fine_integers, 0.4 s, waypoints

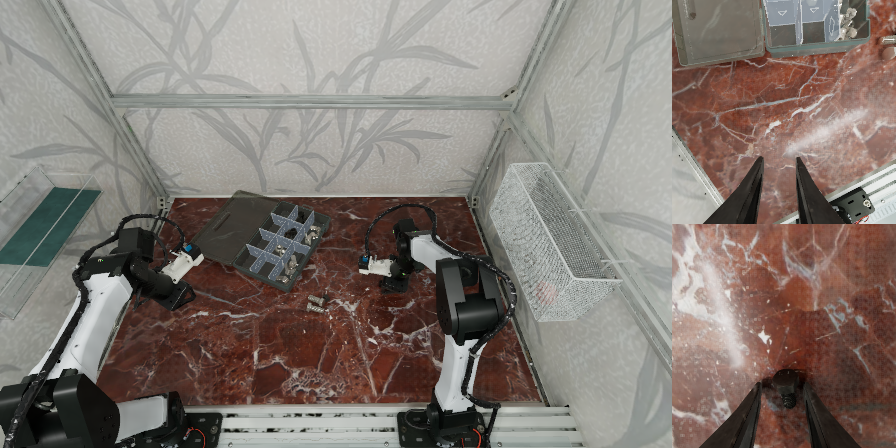R 368 -212 14, 6 27 -96, 97 -22 0, 40. L 268 307 152, 31 -19 -93, -51 -86 1, 30. Camera -118 -62 888, 64 0 -77, 0 -100 0
36754,-21156,1409,-23042,-18367,-3288,4046,26840,30668,15224,28830,-7836,5452,2977

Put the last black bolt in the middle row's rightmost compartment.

36520,-21170,1551,-23191,-18328,-3369,0,26865,30612,15226,28819,-7978,5577,3096
